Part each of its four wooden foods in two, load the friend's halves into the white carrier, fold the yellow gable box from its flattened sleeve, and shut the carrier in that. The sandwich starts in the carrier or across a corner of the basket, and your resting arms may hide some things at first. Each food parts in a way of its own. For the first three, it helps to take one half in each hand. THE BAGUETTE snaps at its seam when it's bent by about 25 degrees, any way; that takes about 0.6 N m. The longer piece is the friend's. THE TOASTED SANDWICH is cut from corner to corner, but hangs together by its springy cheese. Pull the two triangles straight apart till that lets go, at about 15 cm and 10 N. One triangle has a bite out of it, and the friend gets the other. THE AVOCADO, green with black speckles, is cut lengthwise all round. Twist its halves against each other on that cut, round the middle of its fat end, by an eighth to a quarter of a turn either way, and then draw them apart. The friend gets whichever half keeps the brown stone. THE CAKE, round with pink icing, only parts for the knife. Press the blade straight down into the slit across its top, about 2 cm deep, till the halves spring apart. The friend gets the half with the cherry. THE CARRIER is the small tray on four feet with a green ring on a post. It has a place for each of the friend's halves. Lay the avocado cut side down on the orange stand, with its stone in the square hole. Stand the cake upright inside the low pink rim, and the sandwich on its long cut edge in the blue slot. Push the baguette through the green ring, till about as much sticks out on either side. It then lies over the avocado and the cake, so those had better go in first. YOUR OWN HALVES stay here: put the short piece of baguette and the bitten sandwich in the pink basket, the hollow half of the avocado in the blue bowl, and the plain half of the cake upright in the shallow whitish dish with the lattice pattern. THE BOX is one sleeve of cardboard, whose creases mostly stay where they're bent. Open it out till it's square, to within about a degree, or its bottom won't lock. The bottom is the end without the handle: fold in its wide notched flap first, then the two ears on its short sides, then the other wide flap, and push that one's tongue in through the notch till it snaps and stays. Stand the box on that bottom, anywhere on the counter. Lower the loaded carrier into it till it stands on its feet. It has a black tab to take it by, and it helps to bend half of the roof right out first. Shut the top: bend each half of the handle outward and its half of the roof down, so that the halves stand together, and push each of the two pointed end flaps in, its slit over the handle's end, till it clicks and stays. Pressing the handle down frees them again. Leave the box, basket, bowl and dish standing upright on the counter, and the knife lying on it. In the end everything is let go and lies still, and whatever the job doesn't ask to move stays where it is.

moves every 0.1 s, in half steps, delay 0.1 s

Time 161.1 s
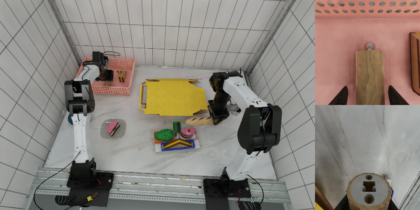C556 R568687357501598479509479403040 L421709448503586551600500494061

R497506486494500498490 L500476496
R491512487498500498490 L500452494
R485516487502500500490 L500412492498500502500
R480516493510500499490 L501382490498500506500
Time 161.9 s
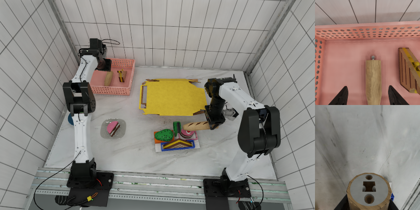C556 R564692353502598481509480402040 L421688450493583555599512495061

R493492510510502501490 L512336433515488557494
R496492508506500502490 L528330432529482542494
R496492504 L553360423539476514500
R496490502 L572392426546474491500
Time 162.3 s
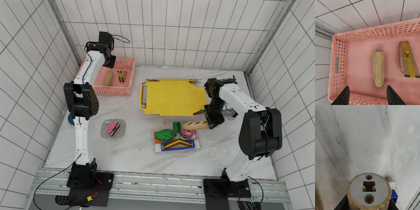C556 R564692354502599484508484402040 L427670442472576559593537497056

R496490502 L584428425550472469500
R496490502 L590444428553472453500
R496490502 L587462421554474439500
R496490502 L585468417554476429500
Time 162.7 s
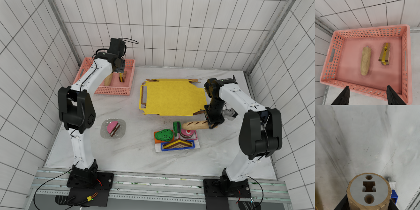C556 R564692354502599484508484402040 L442665428474569568596528509056

R498490502 L579476409549478423500
R498492502 L577478409547480419500
R498492502 L572490405543484415500
R498492502 L568502402537488414500
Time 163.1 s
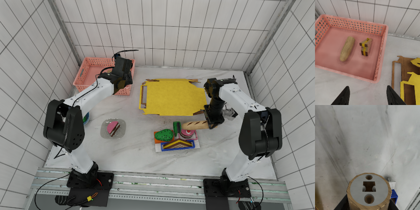C556 R564692354502599484509484402040 L455668411487562577598496520056

R498492502 L562512400531492414500
R498492502 L558518400529494412500
R498492502 L554522401525498412500
R498494502 L552526399521500413500
